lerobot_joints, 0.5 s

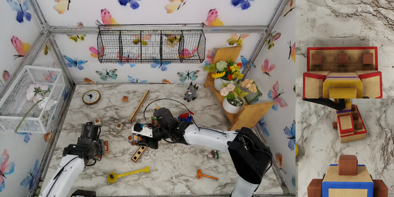R joints 44 104 67 -6 -34 -28, 256 105 126, 1 82 -57, 100 -1 0, 31. L joints -7 57 35 -39 -7 -16, 240 304 93, 49 9 -87, 20 -98 1, 31. Camera -120 62 867, 65 0 -76, -1 -100 0
{"right_j1.pos": 43.5, "right_j2.pos": 104.2, "right_j3.pos": 67.2, "right_j4.pos": -5.9, "right_j5.pos": -33.8, "right_j6.pos": -27.8, "right_grip.pos": 33, "left_j1.pos": -6.9, "left_j2.pos": 57.2, "left_j3.pos": 34.7, "left_j4.pos": -39.1, "left_j5.pos": -7.4, "left_j6.pos": -15.9, "left_grip.pos": 32}

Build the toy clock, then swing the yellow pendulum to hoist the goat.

{"right_j1.pos": 43.5, "right_j2.pos": 104.2, "right_j3.pos": 67.2, "right_j4.pos": -5.9, "right_j5.pos": -33.8, "right_j6.pos": -27.8, "right_grip.pos": 16, "left_j1.pos": -6.9, "left_j2.pos": 57.5, "left_j3.pos": 33.4, "left_j4.pos": -37.7, "left_j5.pos": -7.7, "left_j6.pos": -16.3, "left_grip.pos": 16}
